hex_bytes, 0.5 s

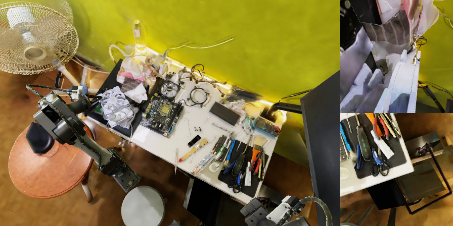R 288 707 -61, 33 88 33, 68 2 -73, 93. L -335 912 415, 77 37 53, 29 -93 24, 30. Camera 1020, 0 93 36, 100 0 0

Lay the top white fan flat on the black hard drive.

8008008008008008000008047F58038007FA7F8C91
